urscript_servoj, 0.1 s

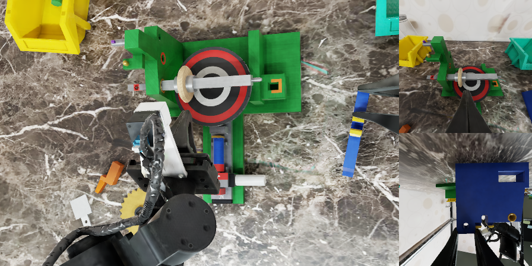R joints -9 112 76 -50 -64 94, 378 -208 111, 16 88 -44, -98 18 1, 28. L joints -56 102 63 -7 -46 -36, 353 17 135, 88 2 -47, 2 -100 0, 0. Camera 299 -189 692, 7 32 -95, 3 -95 -32
servoj([-0.1510, 1.9633, 1.3190, -0.8702, -1.1179, 1.6431]) # right
rq_move(180) # right
servoj([-0.9762, 1.7811, 1.1046, -0.1137, -0.8109, -0.6333]) # left
rq_move(255) # left

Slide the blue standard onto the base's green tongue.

servoj([-0.1514, 1.9674, 1.3156, -0.8710, -1.1181, 1.6425]) # right
rq_move(255) # right
